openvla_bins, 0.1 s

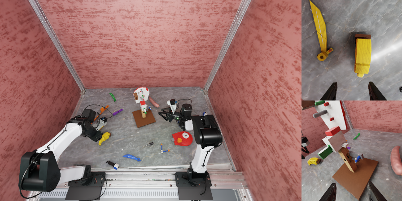R 77 80 916, -89 -22 39, 45 -42 79, 43. L -349 232 845, 1 49 87, 84 46 -27, 46. Camera 889, 0 -64 -77

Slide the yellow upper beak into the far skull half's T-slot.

128 128 128 128 128 128 120 128 128 128 128 128 128 131
